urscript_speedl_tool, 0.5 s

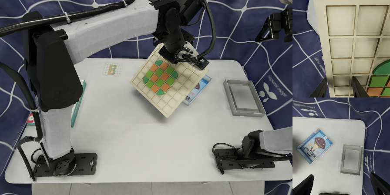R 392 266 400, -4 89 46, 100 1 7, 92. L 135 363 425, 42 83 37, -62 56 -55, 39. Camera 571, 2 83 56, 100 -3 0

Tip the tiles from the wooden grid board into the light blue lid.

speedl(in_tool([0.000, 0.000, 0.000, 0.00, 0.00, 0.00]), a=5) # right
rq_move(0) # right
speedl(in_tool([0.051, -0.076, 0.023, 0.25, 0.27, 0.27]), a=5) # left
rq_move(255) # left
